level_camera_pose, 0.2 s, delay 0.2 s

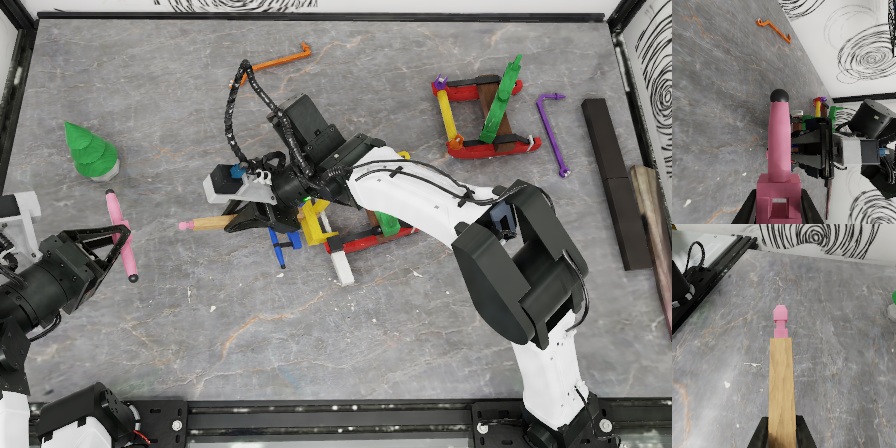R -140 737 286, -82 49 -29, -32 3 95, 14. L -262 642 227, 49 46 74, 51 -84 18, 24. Camera 853, 2 93 36, 100 -2 0
R465684322418549471468503595014 L435661307549546574551416518024

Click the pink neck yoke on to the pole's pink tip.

R464683320417547469466502594000 L435661307549546574551416518013
